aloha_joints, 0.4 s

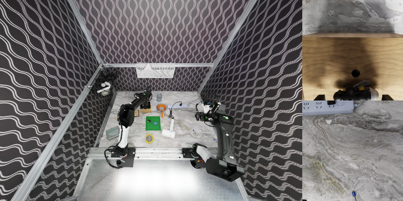R joints -18 57 64 -64 -11 -16, 241 -351 228, 57 0 -82, 0 -100 0, 93. L joints -24 123 103 -60 -5 -26, 420 129 75, 19 1 -98, 3 -100 -1, 58. Camera -126 58 887, 63 1 -78, 1 -100 -1
[-0.415, 2.140, 1.792, -1.050, -0.083, -0.449, 0.63, -0.321, 0.993, 1.115, -1.111, -0.192, -0.271, 1.00]

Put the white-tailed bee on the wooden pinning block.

[-0.473, 1.916, 1.579, -0.824, -0.211, -0.471, 0.64, -0.321, 0.993, 1.115, -1.111, -0.192, -0.271, 1.00]
